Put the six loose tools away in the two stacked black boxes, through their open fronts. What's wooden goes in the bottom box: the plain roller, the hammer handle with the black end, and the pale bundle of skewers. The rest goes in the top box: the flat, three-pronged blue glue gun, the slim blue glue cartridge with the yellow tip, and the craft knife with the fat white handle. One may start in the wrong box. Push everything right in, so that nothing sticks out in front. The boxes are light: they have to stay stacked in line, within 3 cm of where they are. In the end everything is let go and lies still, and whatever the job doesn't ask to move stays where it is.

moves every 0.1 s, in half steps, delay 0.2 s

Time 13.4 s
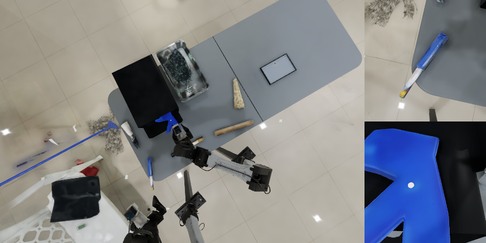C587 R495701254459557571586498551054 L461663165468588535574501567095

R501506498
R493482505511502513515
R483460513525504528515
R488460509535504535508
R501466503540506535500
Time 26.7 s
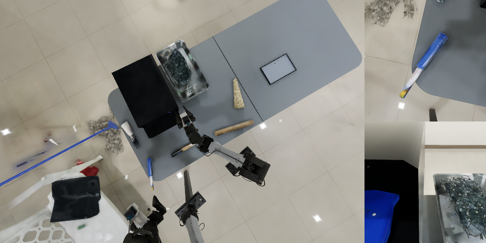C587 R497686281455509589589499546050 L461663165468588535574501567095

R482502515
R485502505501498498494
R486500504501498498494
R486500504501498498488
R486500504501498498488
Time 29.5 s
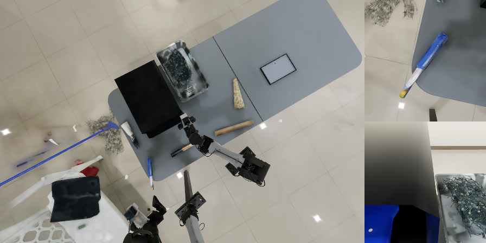C587 R498686278453508588588500547003 L461663165468588535574501567095

R504496473500494496500
R502496480500494496500
R502496480500494496500
R502498480500494496500
R502496480500494496500
R500496484
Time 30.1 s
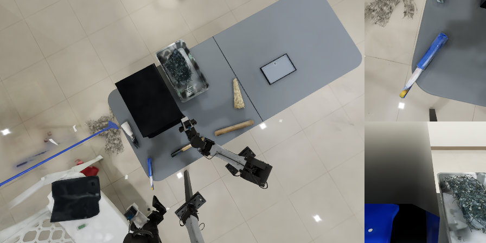C587 R499686274452508588588500548003 L461663165468588535574501567095

R497498489
R497500494
R498502496
R498504496
R497504498
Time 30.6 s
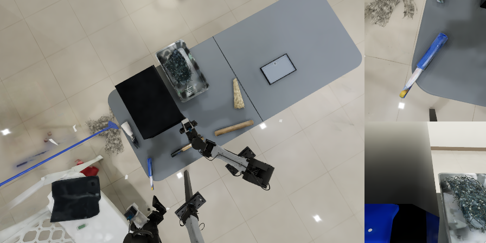C587 R500685272451508587587498549003 L461663165468588535574501567095

R497504498
R497504498
R497504498
R498504499
R498504499
R498504499
R498504499
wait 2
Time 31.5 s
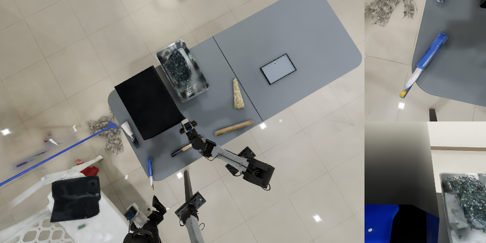C587 R499685272451508587587498550003 L461663165468588535574501567095

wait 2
R500504500498500499533
R500502500500500500533
R504496505501504503521
R512490512500510507500
R513490514500510507500
R513490514500510507500
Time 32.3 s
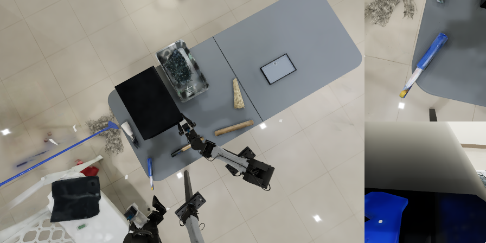C587 R497687270447511584584496554035 L461663165468588535574501567095

R529490498501514505500
R543492481501516503500
R547512435492498493500
R537526392486478485500
R535534384472456477530
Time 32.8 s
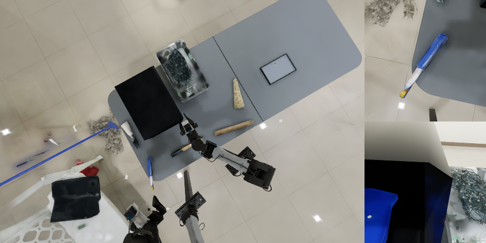C587 R501688269451512586587495550035 L461663165468588535574501567095

R534544395461440472530
R537546420456432468516
R540554435454428464500
R544568440453426457500
R545576434456420452500
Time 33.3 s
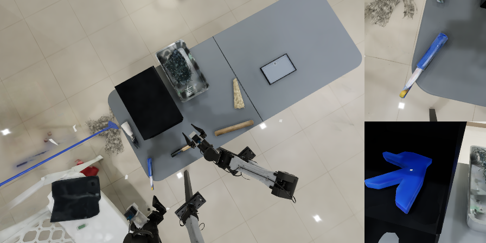C587 R510687251432527568570496572064 L461663165468588535574501567095

R553572429462414450500
R562552430468410456500
R572538440479414465500
R579532449487416471500
R578536450493420480500
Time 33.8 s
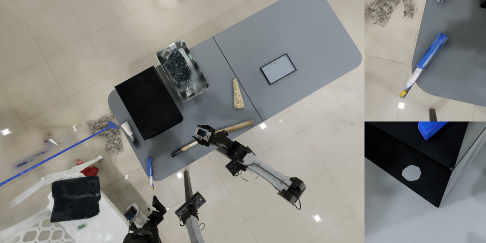C587 R523698248425558530537501593064 L461663165468588535574501567095

R572542452497422489500
R561552447497424494500
R554554448497426498500
R545550447496428502500
R540544451496430507500
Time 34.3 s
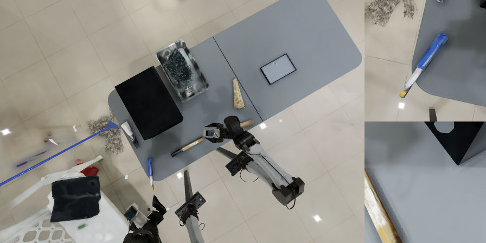C587 R539706245428569500500500600064 L461663165468588535574501567095

R534540457496434511500
R531538463495438513500
R523530469492450514500
R513522473490460513500
R505506475488474512500
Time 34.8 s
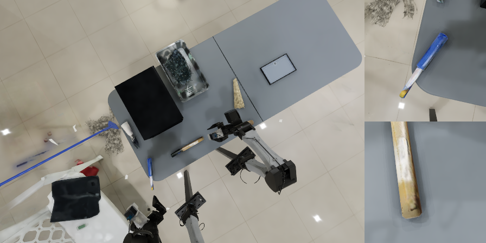C587 R547719242434571475464499593064 L461663165468588535574501567095

R501492478489486510500
R500486479488494509500
R499484481484498507500
R499484481483500506500
R499484481483500506500
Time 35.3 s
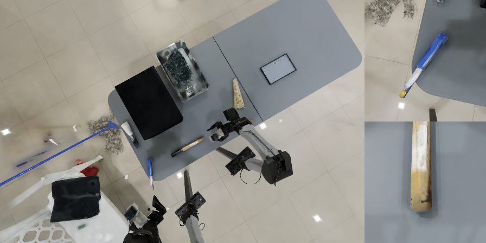C587 R548722241436570468451496587064 L461663165468588535574501567095

R498488483484500504500
R500494484487500502500
R500498488491500499500
R501498494
hold
